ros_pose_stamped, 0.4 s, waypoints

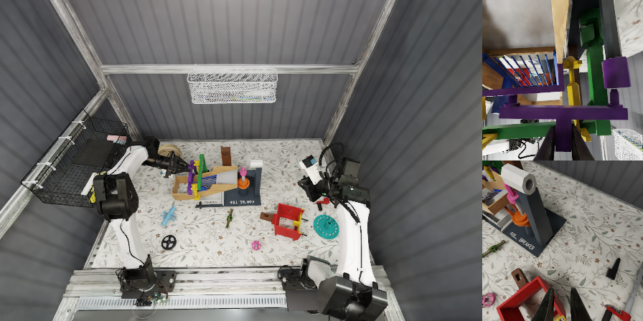R 284 -287 254, 63 44 -64, 57 -82 0, 16. L 425 187 167, 6 -87 -49, 100 2 9, 14. Camera -119 -55 894, 63 0 -78, -1 -100 -1
right_pose: {position: {x: 0.2836, y: -0.2871, z: 0.2545}, orientation: {x: -0.864, y: -0.273, z: -0.403, w: 0.128}}
right_gripper: {position: 0.0156}
left_pose: {position: {x: 0.4251, y: 0.1869, z: 0.1672}, orientation: {x: 0.621, y: 0.599, z: -0.323, w: 0.388}}
left_gripper: {position: 0.0136}

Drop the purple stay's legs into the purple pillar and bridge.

right_pose: {position: {x: 0.2835, y: -0.2877, z: 0.2538}, orientation: {x: -0.865, y: -0.272, z: -0.403, w: 0.128}}
right_gripper: {position: 0.0152}
left_pose: {position: {x: 0.4269, y: 0.1869, z: 0.1688}, orientation: {x: 0.617, y: 0.605, z: -0.325, w: 0.385}}
left_gripper: {position: 0.0000}
